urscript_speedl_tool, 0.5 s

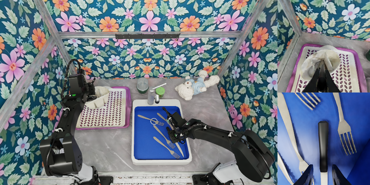R 205 857 346, -10 97 23, 93 0 37, 33. L -299 648 568, -8 56 82, 99 -6 14, 10. Camera 892, -1 78 63, 100 1 0

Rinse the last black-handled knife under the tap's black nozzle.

speedl(in_tool([-0.002, 0.000, 0.009, 0.00, 0.00, 0.00]), a=5) # right
rq_move(162) # right
speedl(in_tool([-0.017, -0.001, 0.023, 0.00, 0.00, 0.00]), a=5) # left
rq_move(254) # left
